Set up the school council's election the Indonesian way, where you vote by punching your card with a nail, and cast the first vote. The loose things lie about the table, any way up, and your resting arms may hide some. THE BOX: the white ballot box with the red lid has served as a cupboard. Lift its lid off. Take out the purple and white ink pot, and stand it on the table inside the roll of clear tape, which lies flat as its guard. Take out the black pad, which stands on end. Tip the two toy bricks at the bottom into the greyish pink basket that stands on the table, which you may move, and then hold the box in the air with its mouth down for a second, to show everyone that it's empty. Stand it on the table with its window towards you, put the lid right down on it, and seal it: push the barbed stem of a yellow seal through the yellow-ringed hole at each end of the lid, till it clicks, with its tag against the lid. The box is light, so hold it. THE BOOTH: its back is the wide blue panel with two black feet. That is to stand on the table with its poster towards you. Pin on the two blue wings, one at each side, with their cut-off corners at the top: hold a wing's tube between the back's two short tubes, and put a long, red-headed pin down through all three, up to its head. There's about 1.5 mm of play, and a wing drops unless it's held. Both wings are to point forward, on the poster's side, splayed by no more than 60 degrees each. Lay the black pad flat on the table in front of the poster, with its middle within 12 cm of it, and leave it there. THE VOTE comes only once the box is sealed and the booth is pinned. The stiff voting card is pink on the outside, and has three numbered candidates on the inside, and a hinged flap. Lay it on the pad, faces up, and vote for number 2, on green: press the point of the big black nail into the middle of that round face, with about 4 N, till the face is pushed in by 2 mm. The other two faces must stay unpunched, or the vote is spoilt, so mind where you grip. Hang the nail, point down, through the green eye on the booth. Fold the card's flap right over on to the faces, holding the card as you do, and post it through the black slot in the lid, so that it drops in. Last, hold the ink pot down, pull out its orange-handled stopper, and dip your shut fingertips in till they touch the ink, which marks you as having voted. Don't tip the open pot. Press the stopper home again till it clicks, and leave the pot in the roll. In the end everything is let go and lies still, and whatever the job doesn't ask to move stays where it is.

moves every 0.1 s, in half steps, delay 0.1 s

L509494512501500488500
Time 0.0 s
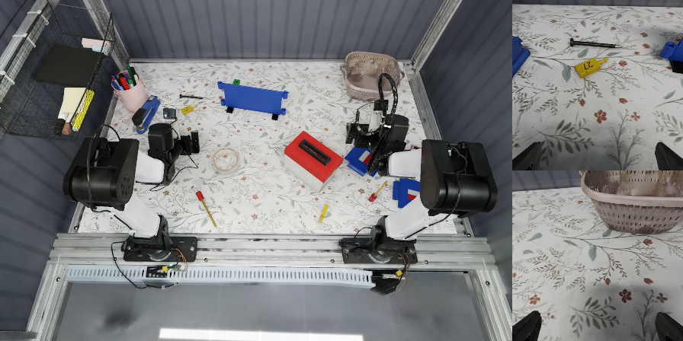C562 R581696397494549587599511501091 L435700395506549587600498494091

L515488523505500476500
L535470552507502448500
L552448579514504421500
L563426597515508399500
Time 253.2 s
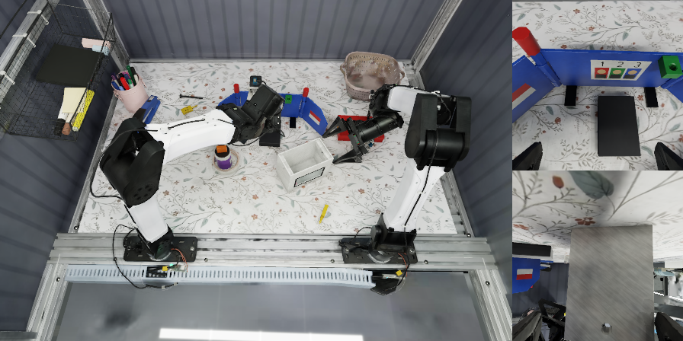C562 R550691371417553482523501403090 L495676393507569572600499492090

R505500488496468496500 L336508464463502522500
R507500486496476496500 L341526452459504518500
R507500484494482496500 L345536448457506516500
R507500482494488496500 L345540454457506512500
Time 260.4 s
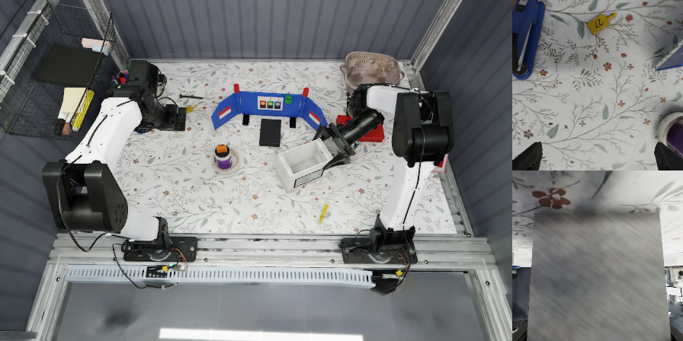C562 R541693365424554465539496408080 L432674385501591542600502495090

R496488502506504504460
R496488502506504504460
R496476502506504504490
R496464502506504504490
R496438500506504504490
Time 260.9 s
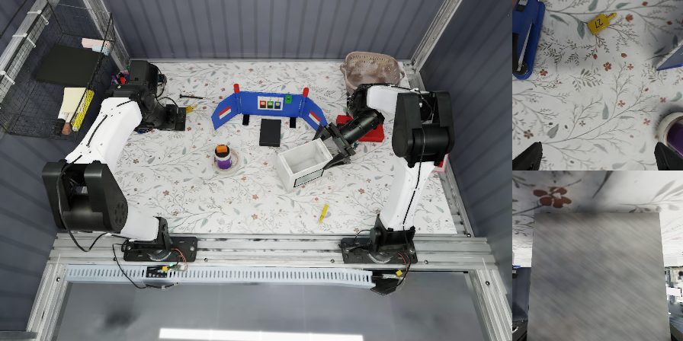C562 R541693365424555465539496408080 L432674385501591542600502495090

R494416498504504504490
R494418500502504504490
R494430498500506504490
R512420493506516502490
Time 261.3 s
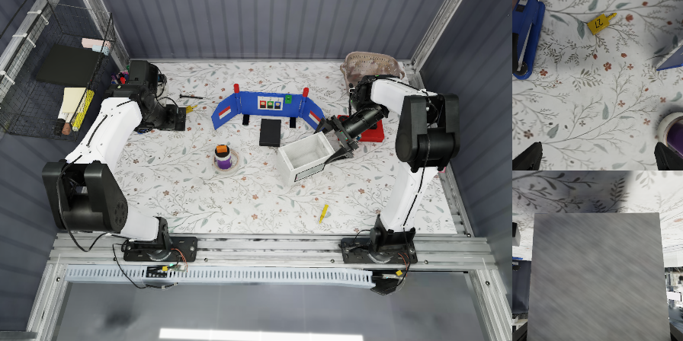C562 R541685366424556467540500408080 L432674385501591542600502495090

R530402494514528497490
R554366499528542495490
R572350500536554490490
R583364512537560488490
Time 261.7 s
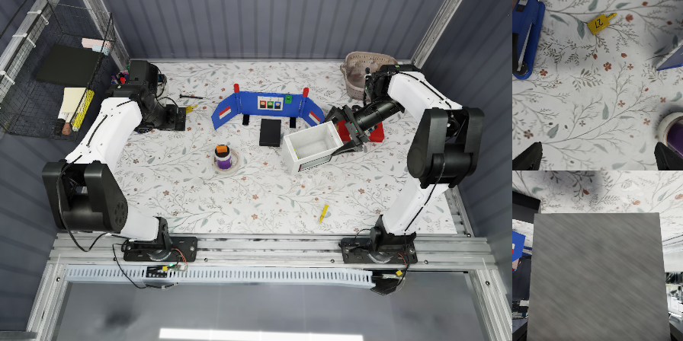C562 R546670366422560484528511405080 L432674385501591542600502495090

R584382528539562484490
R589410558543564482490
R596428581551568477490
R602448607557572475490
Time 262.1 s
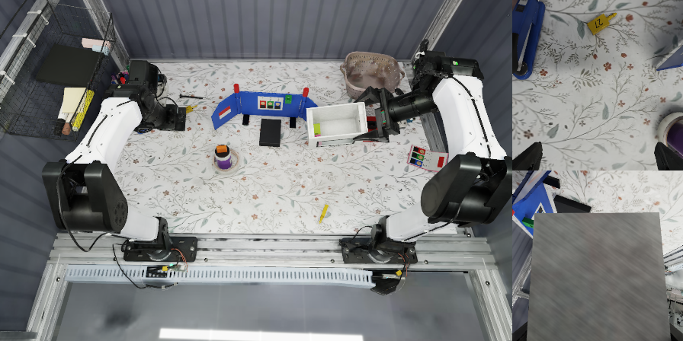C562 R559652368428567520500529404080 L432674385501591542600502495090

R606458623563574471490
R611470638566576469490
R620470654572580466490
R631458664580582464490
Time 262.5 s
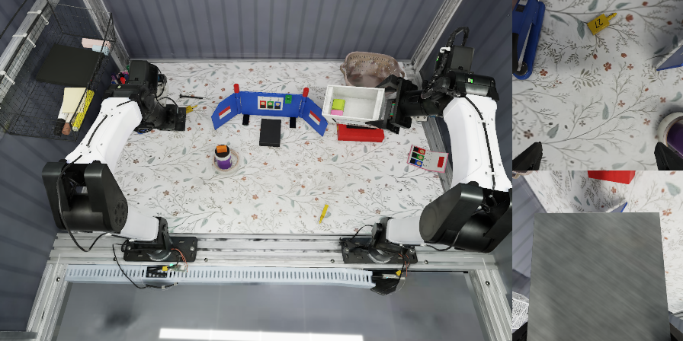C562 R573651380451568554476549416080 L432674385501591542600502495090

R637440667586584462490
R639420667592584459490
R635406665596584457490
R630410662596582459490
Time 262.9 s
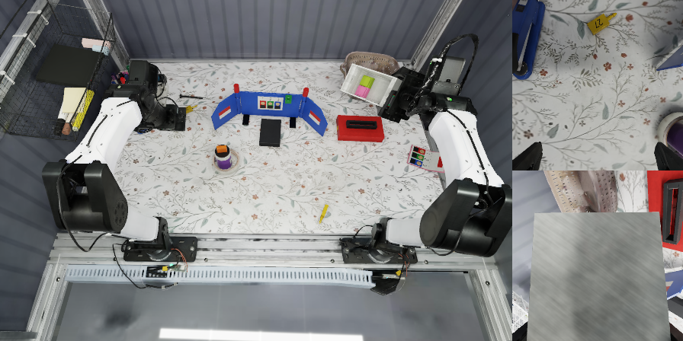C562 R589656398487558581462572442080 L432674385501591542600502495090

R628410652596584459490
R616412646598582459490
R603414643600582459490
R575430636598578463490
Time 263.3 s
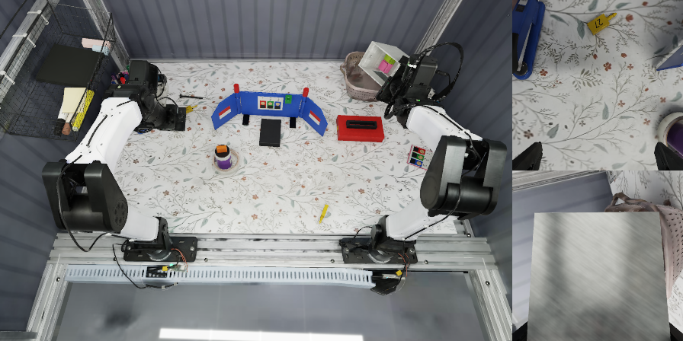C562 R603661420523537590465589472080 L432674385501591542600502495090

R551442634596574465490
R534424606593562469490
R526408573585550476490
R527386523573538484490
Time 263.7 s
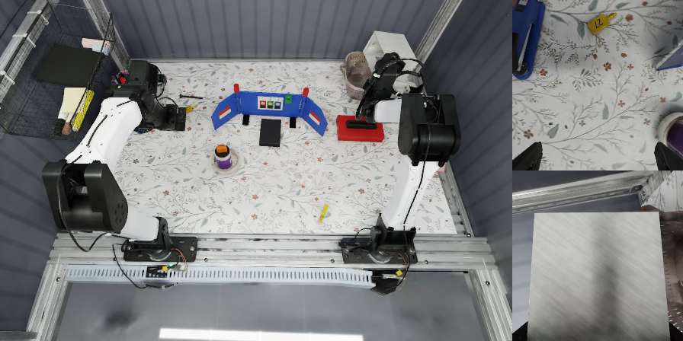C562 R606673442548513587478597498080 L432674385501591542600502495090

R532374492560528493490
R529384482550520495490
R521406487540512498490
R517418489534508498490
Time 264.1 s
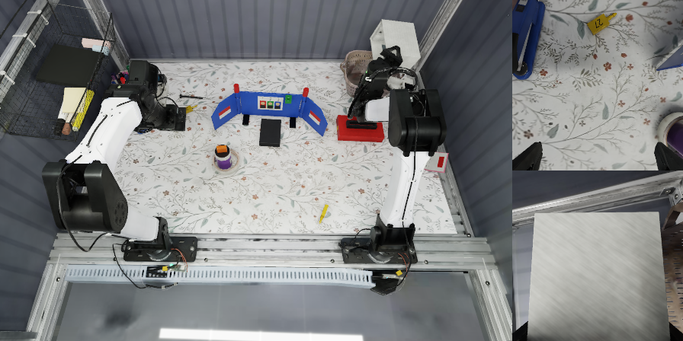C562 R608668444557498582483597514080 L432674385501591542600502495090

R513424489532508498490
R516424491532508498490
R514426491532506498490
R514426491532506498490
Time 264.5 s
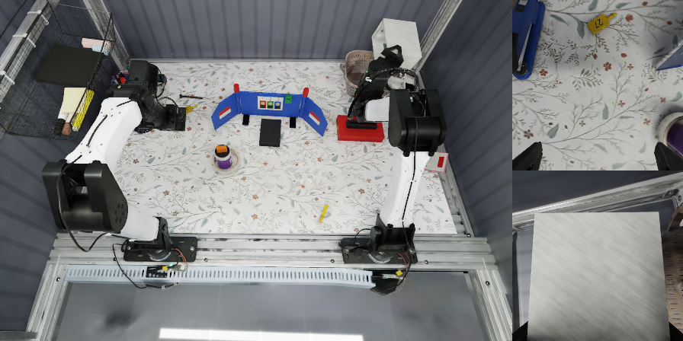C562 R608667444558497581483597515080 L432674385501591542600502495090

R514426491530506498490
R512428491530506498490
R512428491530506498490
R512428491530506498490
R512428491530506498490
R512428491530506498490
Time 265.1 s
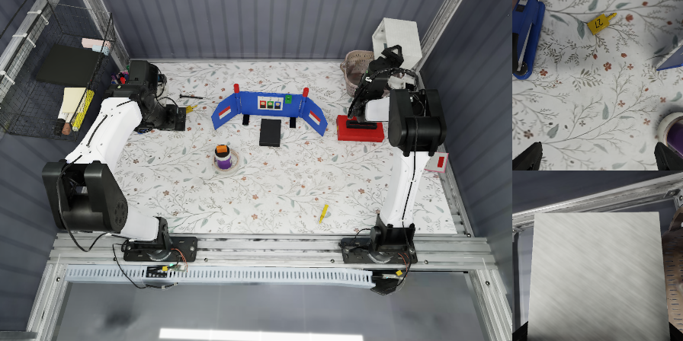C562 R608667444558496581483597516080 L432674385501591542600502495090

R512432493528504499490
R510442493526502499490
R506454494520502499490
R502462494516500499490
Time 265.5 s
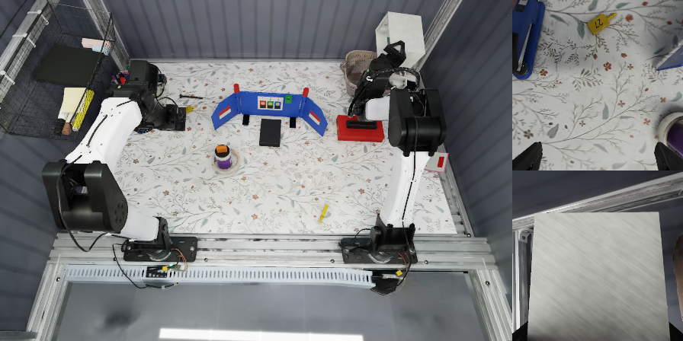C562 R609662443559491580484596522080 L432674385501591542600502495090

R502466494514500499490
R502466494514500499490
R502466496514500499490
R502466496514500499490
R502466494514500499490
R502466494514500501490
R506460494516500493490
R508454494515500487490
R514442493517500473490
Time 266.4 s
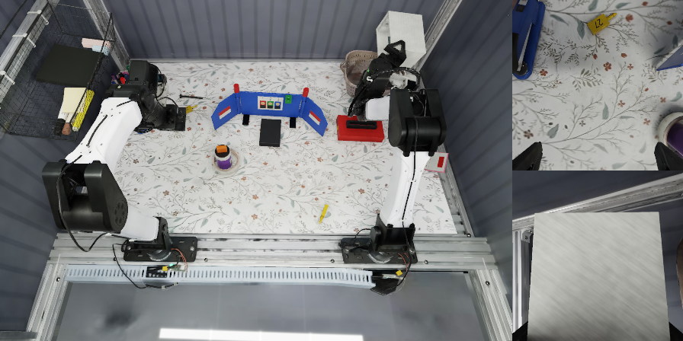C562 R609661443560490580486596523080 L432674385501591542600502495090

R524434493516500459490
R528428493515500447490
R526430493513498441490
R515430489509498439490
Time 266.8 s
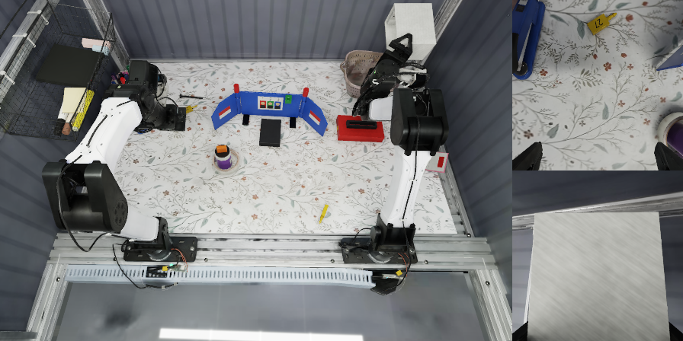C562 R613654442559477578503597526080 L432674385501591542600502495090

R505426488507500442490
R497424484505502444490
R493424482503504448490
R495426480501506450490
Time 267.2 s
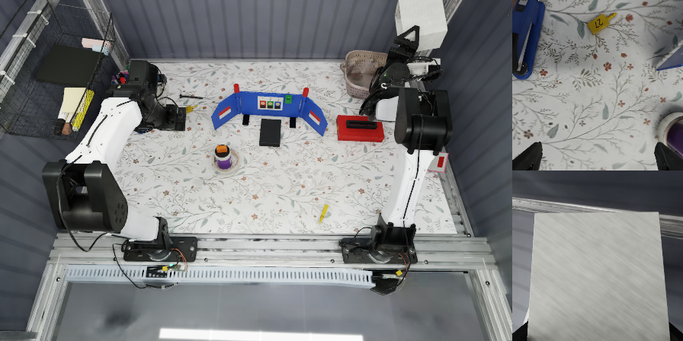C562 R616646441553464577528593524080 L432674385501591542600502495090

R497420478501506450490
R495414474501506450490
R491406472504504452490
R484402471506502452490
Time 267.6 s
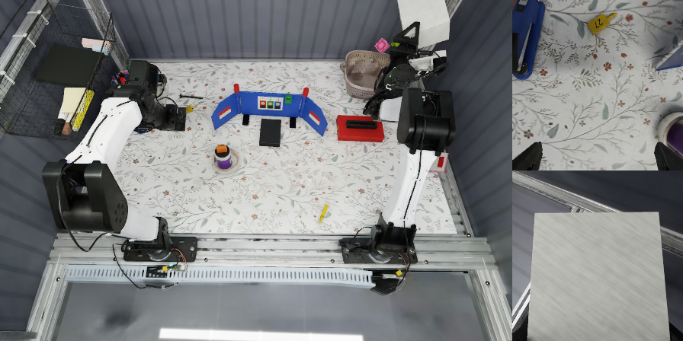C562 R617642441548459577548586515080 L432674385501591542600502495090

R480406471506500452490
R479414473504500452490
R479422475501502450490
R473426475501502448490
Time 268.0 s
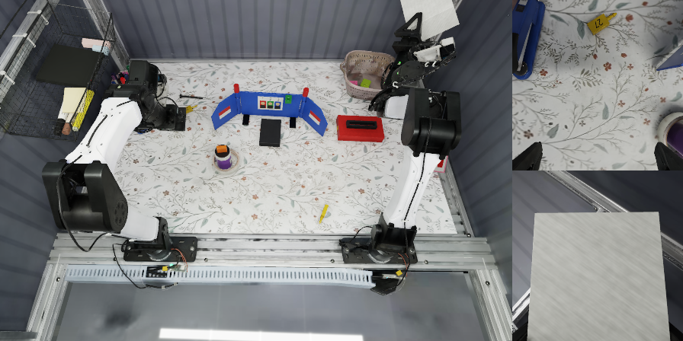C562 R616634439541452578565575512080 L432674385501591542600502495090

R469428476499504444490
R465428474499506440490
R465428474499508438490
R461438474497510432490
